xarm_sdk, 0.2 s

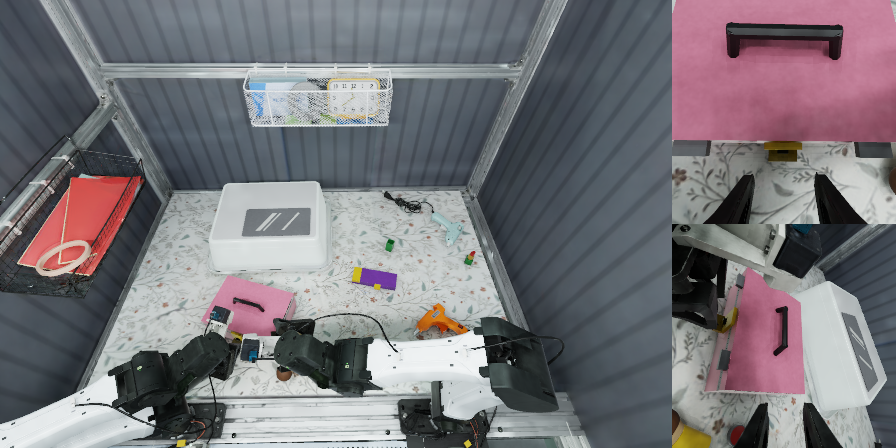R 146 70 175, 63 61 -48, 71 -21 67, 23. L 143 201 82, 61 -20 -77, -30 -95 1, 43. Camera -133 -60 867, 64 0 -77, -2 -100 -1
right.set_servo_cartesian([146.1, 70.0, 174.6, 125.4, -34.8, 112.1])
right.set_gripper_position(220)
left.set_servo_cartesian([142.5, 201.1, 82.0, 179.6, -40.0, -17.1])
left.set_gripper_position(405)

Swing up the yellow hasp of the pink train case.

right.set_gripper_position(212)
left.set_servo_cartesian([145.3, 199.5, 75.6, 179.4, -39.8, -17.1])
left.set_gripper_position(398)
